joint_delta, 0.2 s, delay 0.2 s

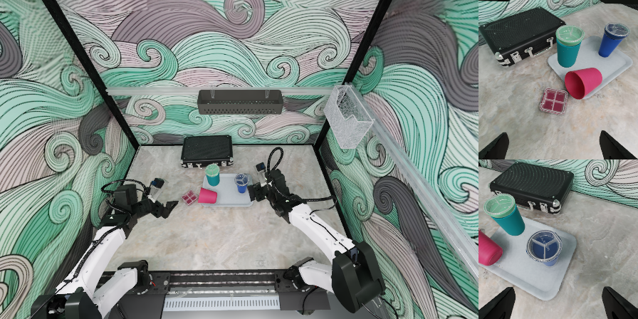R joints 24 71 45 -10 0 0, 342 -148 182, 74 33 -58, 41 -91 0, 88. L joints 3 54 33 -18 30 24, 288 233 165, 68 -47 -56, -57 -82 -1, 92. Camera -122 -56 898, 64 -2 -77, -1 -100 1

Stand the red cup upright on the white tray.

R500500500500500500501 L531510508472566540501
